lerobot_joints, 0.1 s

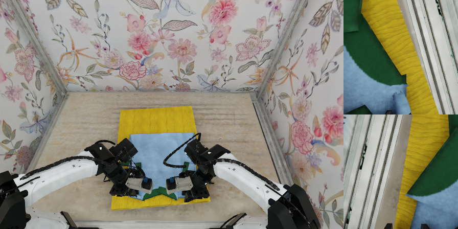R joints 36 75 50 -64 -29 -66, 120 -119 100, -26 41 -88, 95 25 -17, 24. L joints -44 82 56 -57 28 58, 129 71 99, -24 -40 -88, -95 27 14, 11. Camera -133 -64 877, 64 0 -77, 0 -100 0
{"right_j1.pos": 35.9, "right_j2.pos": 74.8, "right_j3.pos": 50.3, "right_j4.pos": -63.7, "right_j5.pos": -28.7, "right_j6.pos": -65.9, "right_grip.pos": 26, "left_j1.pos": -43.7, "left_j2.pos": 81.6, "left_j3.pos": 55.6, "left_j4.pos": -57.0, "left_j5.pos": 27.6, "left_j6.pos": 58.0, "left_grip.pos": 12}

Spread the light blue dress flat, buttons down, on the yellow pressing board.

{"right_j1.pos": 35.6, "right_j2.pos": 75.0, "right_j3.pos": 50.4, "right_j4.pos": -62.9, "right_j5.pos": -27.6, "right_j6.pos": -65.8, "right_grip.pos": 25, "left_j1.pos": -43.7, "left_j2.pos": 81.6, "left_j3.pos": 55.6, "left_j4.pos": -57.0, "left_j5.pos": 27.5, "left_j6.pos": 58.0, "left_grip.pos": 8}
